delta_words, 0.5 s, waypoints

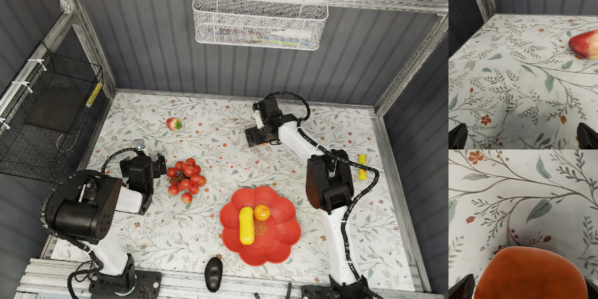R 145 875 614, -14 88 45, 95 0 31, 90. L -277 847 500, -24 42 87, 97 10 21, 96. Camera 905, 1 84 54, 100 -1 0

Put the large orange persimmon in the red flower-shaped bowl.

R right 1 down 1 near 1 tipaway 0 close 26 L right 0
